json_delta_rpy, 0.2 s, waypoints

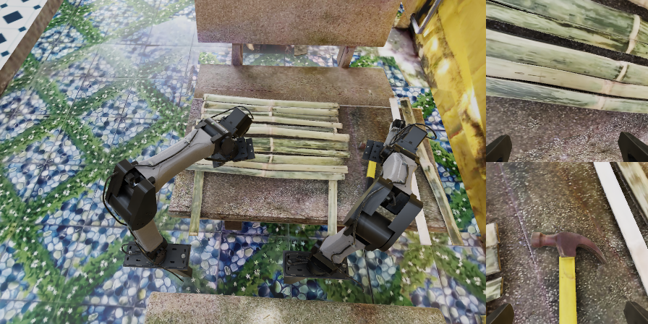R 366 -489 120, 57 -26 -78, -31 -95 9, 91. L 309 17 137, 26 -20 -95, 18 -95 25, 91. Camera -126 -23 930, 47 2 -88, 6 -100 1

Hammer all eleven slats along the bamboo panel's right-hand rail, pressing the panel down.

{"right": {"position": {"x": -13.3, "y": 4.9, "z": -17.2}, "rotation": {"roll": 3.8, "pitch": 5.0, "yaw": -0.9}, "grip": 1.00}, "left": {"position": {"x": 0.0, "y": 0.0, "z": 0.1}, "rotation": {"roll": 0.0, "pitch": 0.0, "yaw": -0.1}, "grip": 1.00}}
